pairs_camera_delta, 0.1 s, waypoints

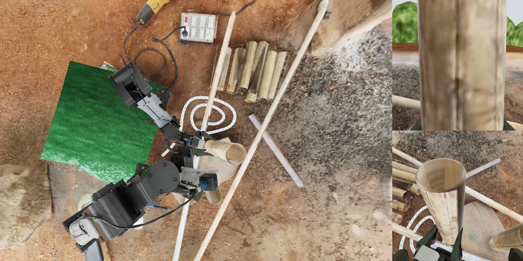R 22 104 433, 77 -9 64, 10 99 2, 91. L 79 72 620, 95 25 -17, -27 96 -8, 60. Camera 957, 0 -5 -100

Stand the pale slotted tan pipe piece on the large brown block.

R: position x=-1 y=+0 z=+0 rotation rx=+0.4 ry=+0.0 rz=-0.2 grip=+1 | L: position x=-3 y=+16 z=+8 rotation rx=+1.8 ry=+0.6 rz=+3.0 grip=-41
